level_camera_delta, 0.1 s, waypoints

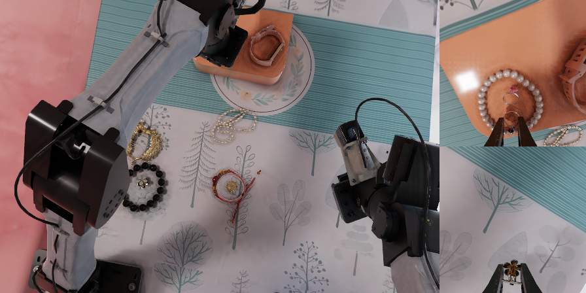R 226 682 43, -4 95 32, 94 -8 34, 20. L -6 683 282, 8 98 17, 88 1 -47, 16. Camera 751, 0 99 15, 100 0 0

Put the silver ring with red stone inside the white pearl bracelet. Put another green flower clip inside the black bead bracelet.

R501500500500501500493 L500506500498501501494
